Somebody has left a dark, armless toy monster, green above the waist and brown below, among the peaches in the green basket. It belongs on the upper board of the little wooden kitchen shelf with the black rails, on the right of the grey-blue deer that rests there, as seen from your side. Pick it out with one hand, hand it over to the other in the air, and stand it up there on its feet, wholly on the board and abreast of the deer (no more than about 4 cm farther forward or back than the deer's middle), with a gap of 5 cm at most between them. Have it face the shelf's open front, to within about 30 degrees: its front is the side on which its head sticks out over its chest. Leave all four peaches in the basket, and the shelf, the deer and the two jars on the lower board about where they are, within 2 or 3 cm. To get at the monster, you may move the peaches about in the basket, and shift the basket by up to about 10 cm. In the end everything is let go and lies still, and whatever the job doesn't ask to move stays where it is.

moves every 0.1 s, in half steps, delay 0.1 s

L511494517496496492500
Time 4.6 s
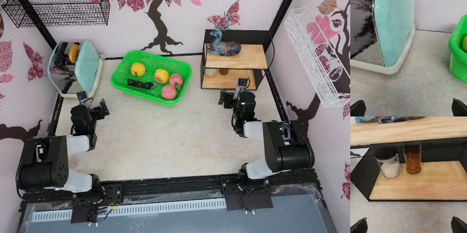C561 R562696393497533594600508501095 L402698379480534592598498522094

L520488533493490486500
L537476558489484475500
L541468570485478471500
L528482551485476473500
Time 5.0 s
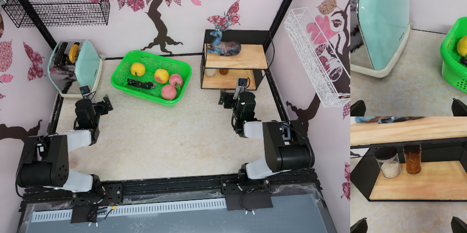C561 R562696393497533594600508501095 L409694388481538591597490524094

L526496539479474473500
L528504537475470471500
L528500535477474473500
L534488542481474473500
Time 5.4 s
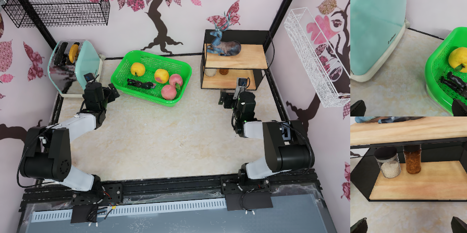C561 R562696393497533594600508501095 L416691397479548585592480534094

L536490538481470471500
L536492536481472475500
L542490536483472473500
L540492536481470473500
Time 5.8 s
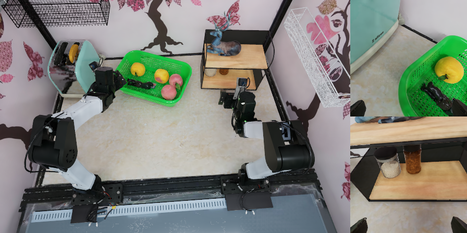C561 R562696393497533594600508501095 L423687405478556580585471545094

L537494532483470475500
L545500532483468473500
L549506530481466473500
L537510524483470477500
